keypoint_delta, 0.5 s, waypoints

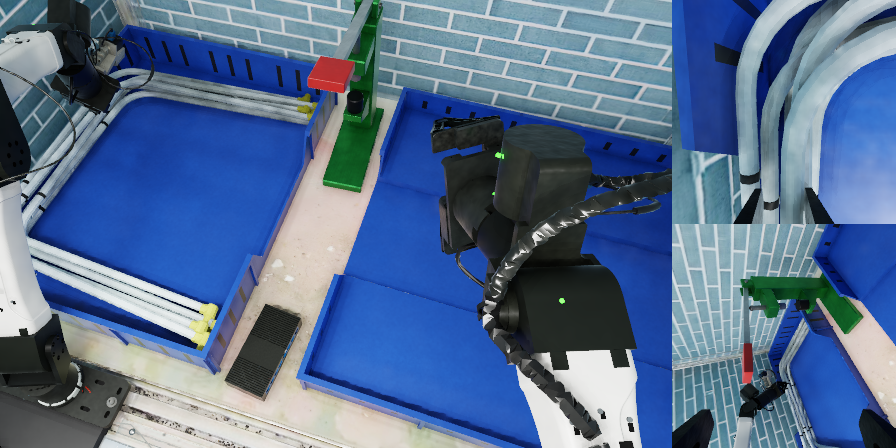R 118 451 354, -19 44 88, 17 89 -41, 94. L -483 725 735, -21 89 40, 90 34 -28, 24. Camera 800, -1 85 52, 100 1 0

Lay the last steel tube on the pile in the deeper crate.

R500499500500497502500505498 L517426469505502496496499500
